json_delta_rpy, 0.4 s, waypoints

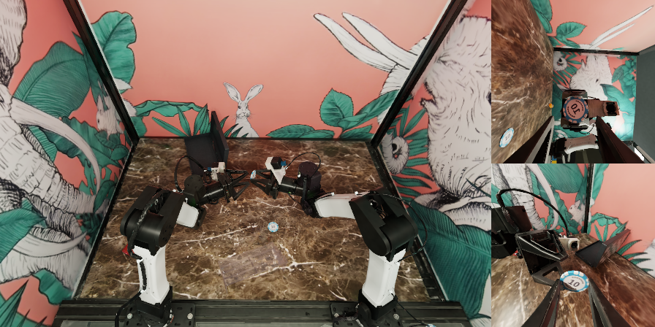R 397 19 172, 36 93 -10, 93 -36 -1, 39. L 388 57 170, 42 -91 6, 4 8 100, 58. Camera -124 67 878, 64 -1 -77, 0 -100 2

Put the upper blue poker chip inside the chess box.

{"right": {"position": {"x": -0.1, "y": 0.0, "z": 0.1}, "grip": 0.38}, "left": {"position": {"x": 8.0, "y": -22.8, "z": -1.5}, "rotation": {"roll": 0.1, "pitch": 0.5, "yaw": 0.3}}}
